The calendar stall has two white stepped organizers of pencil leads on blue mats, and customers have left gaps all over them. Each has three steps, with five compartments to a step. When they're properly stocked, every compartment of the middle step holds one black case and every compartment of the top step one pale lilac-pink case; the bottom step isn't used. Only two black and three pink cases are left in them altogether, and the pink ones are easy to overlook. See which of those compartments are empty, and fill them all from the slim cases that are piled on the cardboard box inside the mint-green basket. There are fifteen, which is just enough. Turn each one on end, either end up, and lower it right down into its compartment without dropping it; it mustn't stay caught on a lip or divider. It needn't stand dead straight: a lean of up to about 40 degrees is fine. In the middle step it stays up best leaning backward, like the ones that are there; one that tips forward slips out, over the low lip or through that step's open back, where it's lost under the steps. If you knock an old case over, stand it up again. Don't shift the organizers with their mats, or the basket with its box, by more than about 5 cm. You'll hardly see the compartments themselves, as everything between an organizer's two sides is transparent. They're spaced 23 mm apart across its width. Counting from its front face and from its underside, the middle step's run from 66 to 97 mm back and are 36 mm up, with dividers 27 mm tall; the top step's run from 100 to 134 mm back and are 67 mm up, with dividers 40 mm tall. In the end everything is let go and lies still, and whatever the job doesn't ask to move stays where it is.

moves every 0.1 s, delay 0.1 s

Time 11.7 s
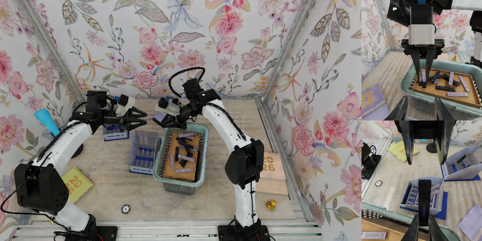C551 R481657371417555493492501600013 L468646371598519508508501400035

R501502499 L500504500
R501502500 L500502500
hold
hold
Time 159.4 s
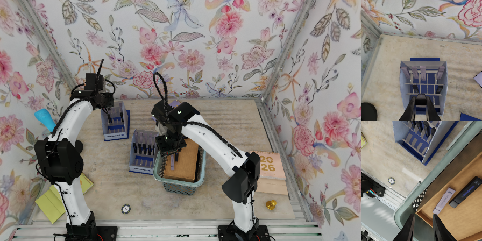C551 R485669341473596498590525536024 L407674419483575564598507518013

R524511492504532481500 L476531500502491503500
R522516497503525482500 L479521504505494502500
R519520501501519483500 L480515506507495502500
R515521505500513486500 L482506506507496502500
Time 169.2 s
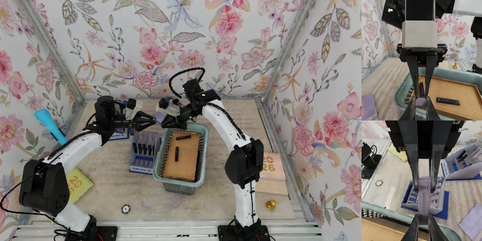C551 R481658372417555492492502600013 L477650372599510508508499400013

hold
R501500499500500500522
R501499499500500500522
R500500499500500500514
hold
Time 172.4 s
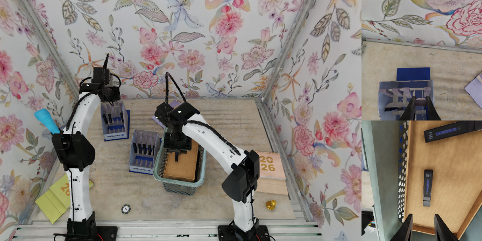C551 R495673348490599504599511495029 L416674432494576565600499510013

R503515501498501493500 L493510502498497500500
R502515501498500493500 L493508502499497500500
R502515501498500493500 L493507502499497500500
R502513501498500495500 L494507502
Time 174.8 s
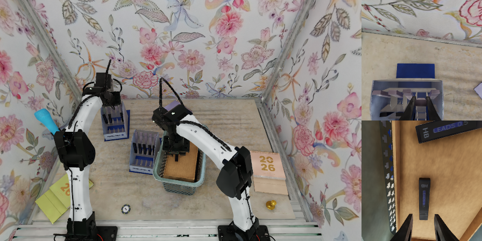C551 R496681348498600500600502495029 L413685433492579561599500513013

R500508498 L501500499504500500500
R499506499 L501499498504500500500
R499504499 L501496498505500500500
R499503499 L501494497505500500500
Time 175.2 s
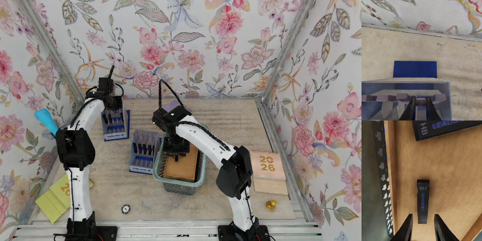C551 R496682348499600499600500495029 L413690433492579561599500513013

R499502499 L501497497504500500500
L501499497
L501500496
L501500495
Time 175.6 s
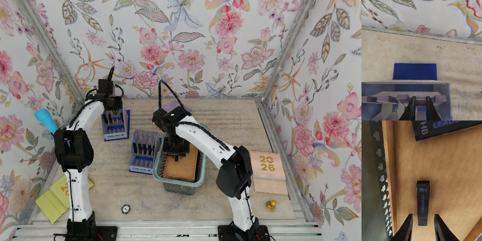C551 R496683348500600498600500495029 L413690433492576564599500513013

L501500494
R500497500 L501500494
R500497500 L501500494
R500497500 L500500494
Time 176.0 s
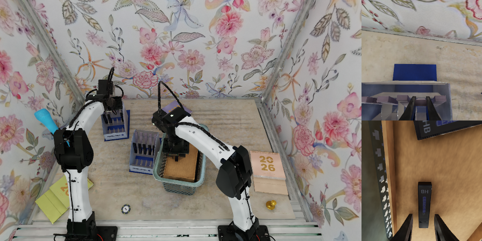C551 R496684348500600498600500495029 L413690433492576565599500513013

R500497500 L500500494
R500497500 L500500494
R500497500 L500500495
R500497500 L500500496
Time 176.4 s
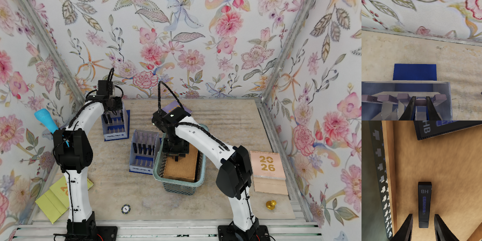C551 R496683348499600499600500495029 L413690433492576565599500513013

R500498500 L500501496
L500500497
L500500498
hold
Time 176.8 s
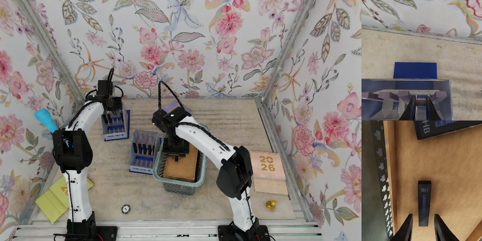C551 R496683348499600499600501495029 L413690432492577564599500513013

hold
hold
R500499500500500500480 L500500500500500500509
R500499500500500500480 L500500500500500500509
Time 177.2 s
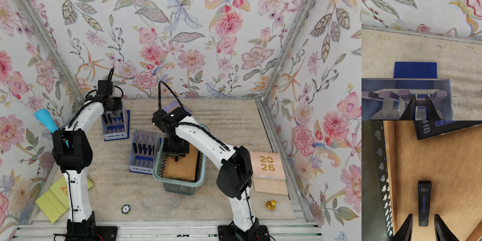C551 R496683348499600499600501495019 L413690432492577563599500513015

R500499500500500500491 L500499501500500500506
L500497504
L500495506503500500500
L500495506504500500500
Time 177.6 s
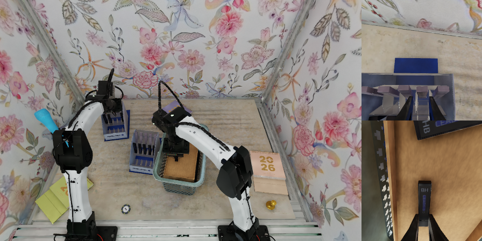C551 R496683348499600499600501495013 L413691430492579561599500513021

R500496500501500500505 L500491506504500500500
R500493500501500501500 L500488506503500500500
R500476501505500505500 L502478499502501500500
R499461502509499509500 L504467493
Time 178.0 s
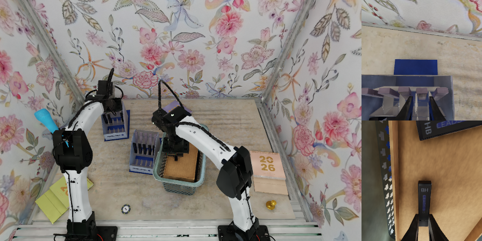C551 R495681348498600500600502495013 L413690431492578562599500513021

R497450503511494514500 L514463484502508497500
R494447504512488518500 L525459476502515495500
R488467509508476518500 L542462473503525492514
R481487513505465518500 L555472472503534490514
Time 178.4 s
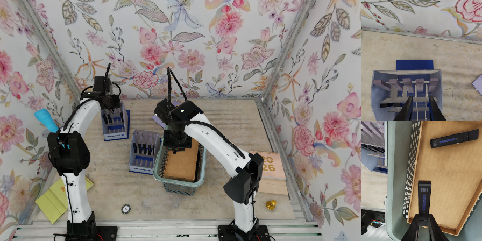C551 R494664348481597512598518505013 L416678426499576565600497506027

R476501521505458518500 L564483470503540489507
R471506525508453520500 L566488469504543489500
R468506527512450522500 L566483466508544488500
R467508529515448523500 L565473464512545487500
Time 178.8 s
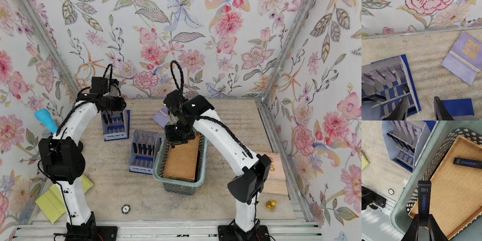C551 R490661353461592507585532542013 L432675417529574560595486472034

R469506530519449525500 L563465459516545485500
R471504531522450526500 L561461457518545484500
R475499531527451528500 L557461451519544484500
R477498530530452529500 L554462448520544483500
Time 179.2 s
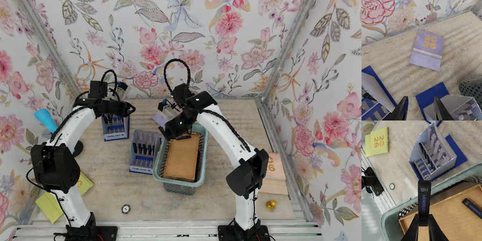C551 R486660361441581502550535579013 L447667404560562551575480437034

R481496529532455529500 L550462443521543482500
R484496528533458528500 L546460440522542481500
R487499523528466524500 L540460436523541480500
R489501518523473520500 L535459434524540479500
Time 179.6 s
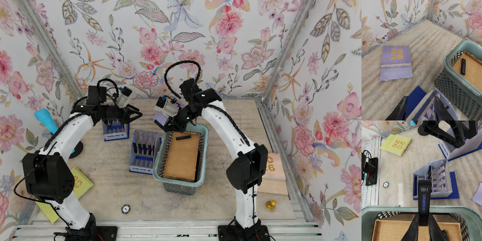C551 R483657368424565498510514598013 L459659388584543534544484412034

R490502512515481515500 L533465441522535481500
R492504508508488511500 L532471450519530483500
R493508507503492507500 L534481466514522487500
R495510507500495506500 L534490480509515491500
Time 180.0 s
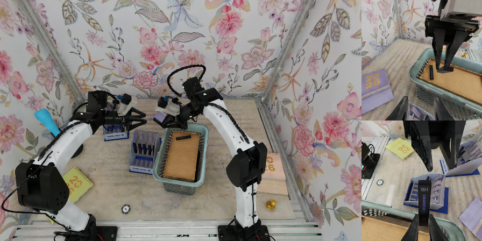C551 R482655369419559496496501600013 L468651374595526515517495402034

R496512508499496505500 L527494489506509494500
R496512508498497504500 L521495494503506495500
R497512507498498503500 L511497497501504496500
R498509503498499502500 L506499498500503497500
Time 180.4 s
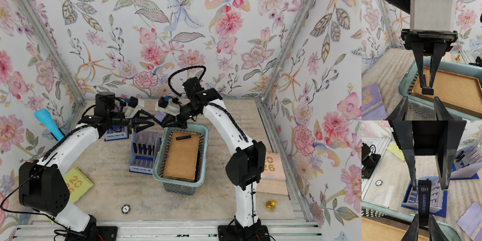C551 R481657371418556494493501600013 L475650372597522511511500401034

R499503500 L504501497500503498500
L503503496499503499500
R500497500 L503504496499503499500
R501498500 L503504496498503499500
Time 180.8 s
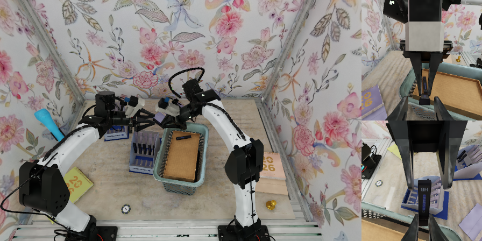C551 R481658371417555493492502600013 L476649373597521511511501401034

L503503496499503499500
L503502496499503499500
L502502498
L501502499
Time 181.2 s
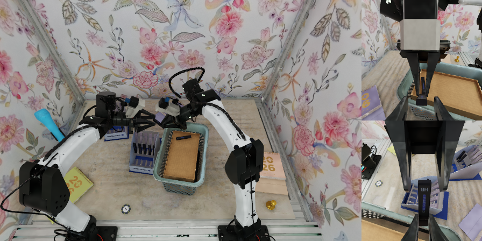C551 R481658372417555493492501600013 L476649371598520509509500400034

L501502500
L500503501
L500503501
L500502501
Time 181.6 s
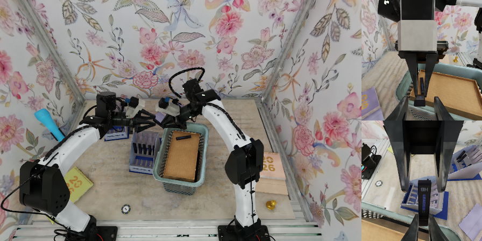C551 R481658372417555493492501600013 L476649371598520508509499400034

hold
hold
hold
L500500501500499500475
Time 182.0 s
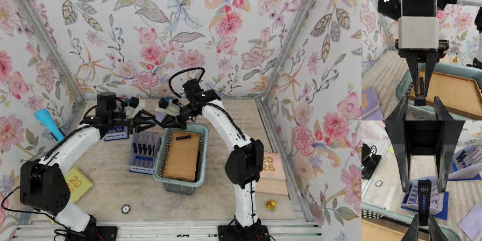C551 R481658372417555493492501600013 L476650371598520508509499400034

L500500501500499500475
L500500501500500500488
hold
hold
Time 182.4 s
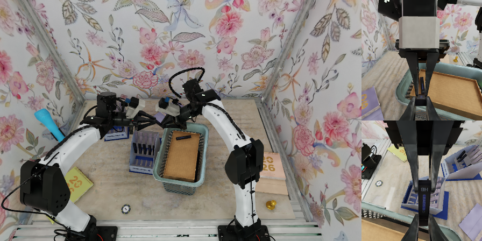C551 R481658371417555493492502600012 L476650371598520508509499400012

hold
R500499500500500500522
R500499500500500500522
R500499500500500500514
hold
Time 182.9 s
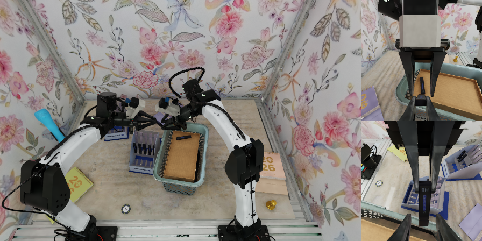C551 R481658371417555493492502600034 L477650372598520508509499400012

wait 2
R504496500
R508494501 L500498500
R517496502502500497500 L495497500
R523499503503500494500 L490496500
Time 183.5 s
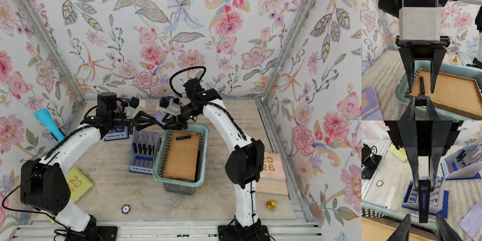C551 R483656372417555494493502600034 L476650371598520508508498400013

R528512503505498487486 L482497511497494503500
R530524503505498481486 L474498522494489505500
R532536501505496476492 L469505544488478511500
R534547501503495472500 L468516561482470516500
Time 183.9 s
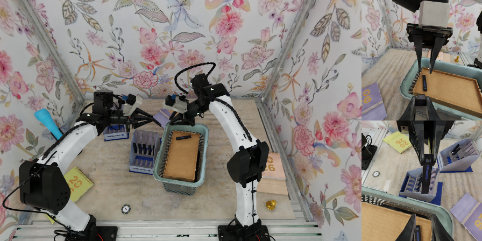C551 R492656373424565499493494600021 L471648377596523515516496401013

R536551501501493471500 L465526570477462519500
R536550500500492472500 L458532571473457520500
R530548498497493476500 L448534566473454520500
R523546497495494481500 L441533563474452519500
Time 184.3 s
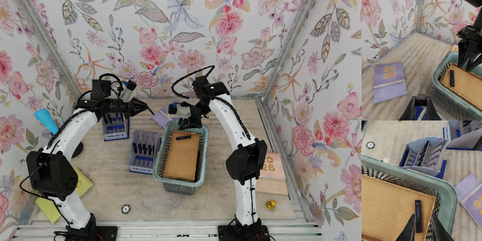C551 R501666373443582499487492599021 L463653398581545539550484415013

R514540497493495487500 L433533555476450519500
R508538497492497490500 L428533549477449519500
R505532498492498493500 L422531540479448518500
R503526497493498495500 L417528534482447518500
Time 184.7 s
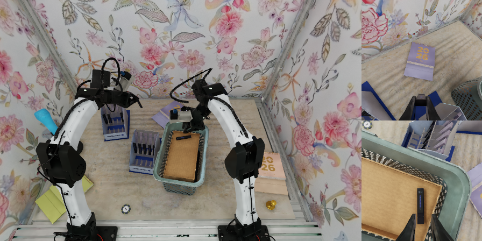C551 R504672373450587496484495599021 L446659415549566557584482449013

R502521497494498496500 L414527524484448518500
R502520497494498497500 L414524518487449519500
R502520497494498497500 L426527509490457516500
R501519497494498497500 L438531504492464514500
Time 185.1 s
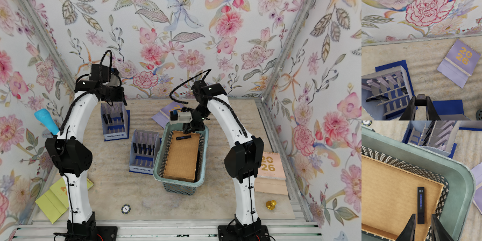C551 R505673374451587495483496599021 L426665424511578562599493492013

R501517497495499497500 L456540499495475510500
R501511497496499498500 L470548500497484507500
R501504497 L479549500499489505500
L484528505506492503500
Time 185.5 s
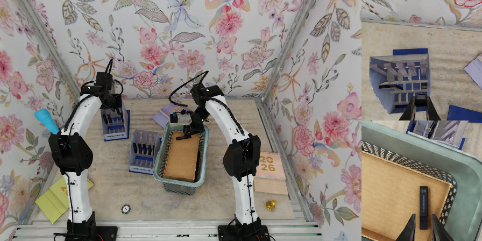C551 R505677373453588490482501598021 L418686420495586550600501508013

L487503511511494502500
L488490512513495502500
L488482510511495502500
L488483508509495502500
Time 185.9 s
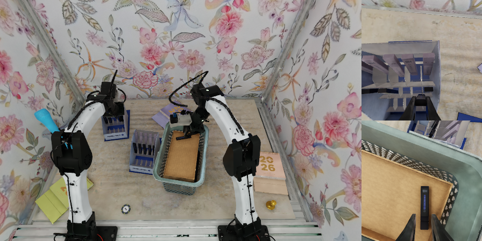C551 R505677373453588490482502598021 L418692421494585553600501509013

L488483508508495502500
L488484507508495502500
L488484506508495502500
L489485505507495502500
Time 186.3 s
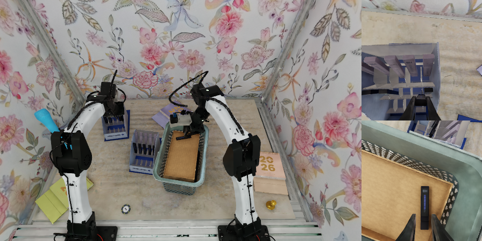C551 R505677373453588490482502598021 L417691422493583555599501511013

L490487503505496502500
L495493500
L500499497
L502503496
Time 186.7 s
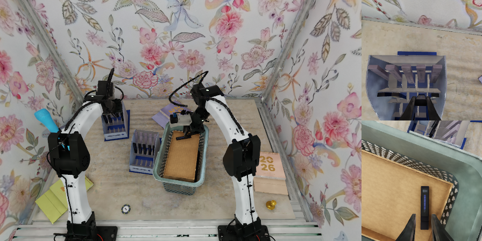C551 R505677373453588490482502598021 L414687424489579560599502515013

L502505496
L502504497
L502503497
L502502498
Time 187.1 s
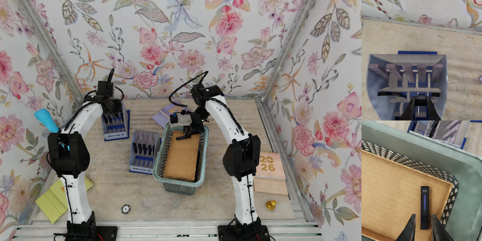C551 R505677373453588490482502598021 L414688424489580559599502515013

L502502498
L502502498
L502501499
hold
hold
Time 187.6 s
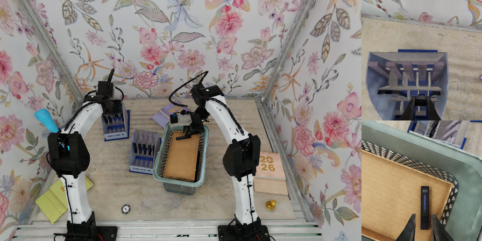C551 R505677373453588490482502598021 L414688423489580559599502515013

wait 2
R499501501 L501501502
R500502502 L501503503
R500506503501500499500 L501507505
R500510505 L501510507
R500513505502501499500 L502515506
R501515505 L502520506
R502512503 L502524503
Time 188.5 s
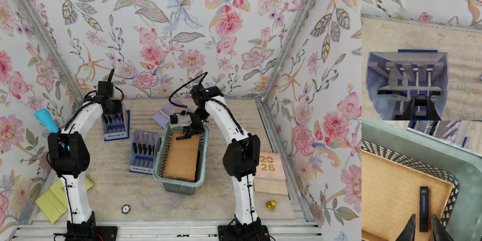C551 R505681373454588489482503598021 L414689423489580559599502515013

R502504504504500499500 L502525500
R502500503504500500500 L503521500
R502498502504500500500 L503522497
R502498501504500500500 L503513500
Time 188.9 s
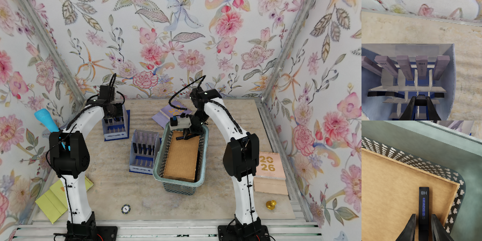C551 R505683373454588489482503598021 L414696421490582557599503515013

R502497501504500499500 L503506502502500500505
R502497501503500499500 L503500504503500500500
R502497501503501499500 L503499503
R502497502503501499500 L503499503
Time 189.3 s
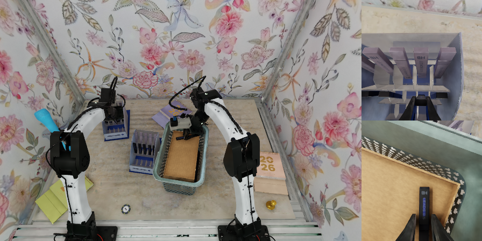C551 R505683373454588489482503598021 L414698421490582557599502514013

R502497501 L503499503
R501497501 L502499502
L503499502
L502499502
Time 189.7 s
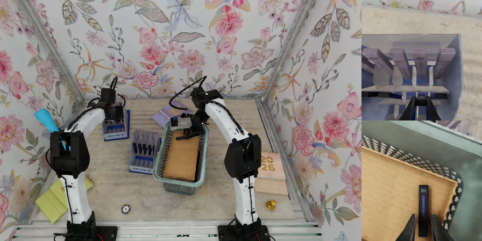C551 R506682373454589492482500598021 L415698421490581558599502514013

L502499502
hold
hold
hold
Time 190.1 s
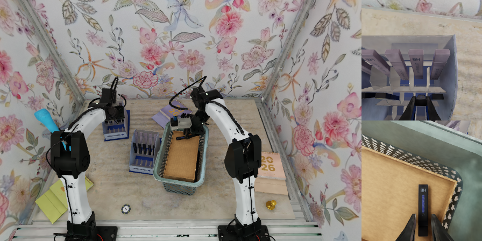C551 R506682373455589492483500599021 L416698422490581558599502514013

hold
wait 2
R500499500 L499500500500500500514
R500497500 L499500500500500500509
R500492500 L499498499500500500505
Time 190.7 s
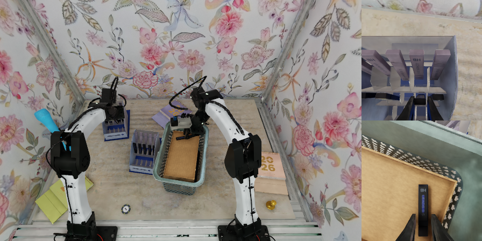C551 R506682373455589492483500599021 L415697422490581558599502514024

R500488500 L499496498
R499487500 L500488496
R499491499 L500479495
R500498498 L500462490
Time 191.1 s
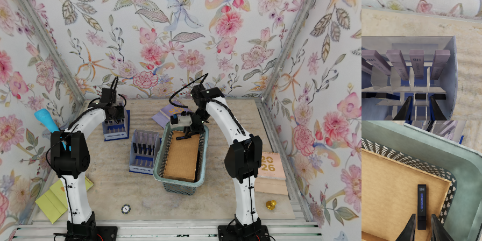C551 R506678374454589494483498599021 L415697421490581558599502514022

L501447488
L501446486
R499502501 L502453485
R499502502 L502476486
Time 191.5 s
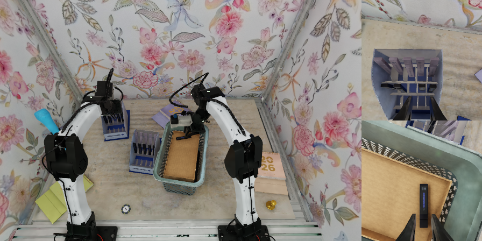C551 R506677373454589493483499599021 L415680420490578562599501515022

R499503502 L501494489495500500500
R500506501 L501504491495500500500
R500507500 L501504494496500500500
R500505500 L501502496
